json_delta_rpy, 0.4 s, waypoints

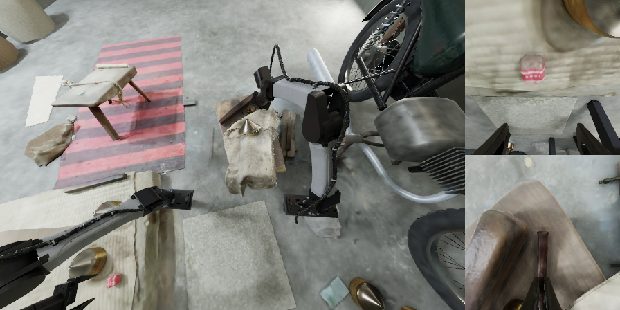R 519 -91 314, 46 12 -88, -24 -94 -25, 8. L -332 542 244, 8 -26 -96, 96 29 0, 70. Camera -39 5 884, 40 4 -92, 5 -100 -3

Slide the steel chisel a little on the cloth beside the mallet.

{"right": {"position": {"x": -1.6, "y": 6.5, "z": 19.4}, "rotation": {"roll": -8.1, "pitch": 2.5, "yaw": 0.1}, "grip": 0.00}, "left": {"position": {"x": -0.1, "y": 0.0, "z": 0.1}}}
